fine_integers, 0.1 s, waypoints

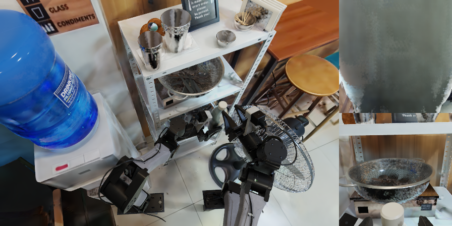R 233 -164 -104, 92 38 10, 38 -92 -2, 48. L 267 -145 -255, 26 -97 -1, -97 -26 0, 61. Camera -83 47 458, 50 0 -87, -5 -100 -2
23316,-16413,-10407,-18899,-3550,-20858,4788,26714,-14529,-25466,14050,-10788,13977,6094

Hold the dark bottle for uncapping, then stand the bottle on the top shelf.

21264,-17222,-10645,-19652,280,-18942,4756,28470,-13740,-28825,14173,-11261,14317,2083
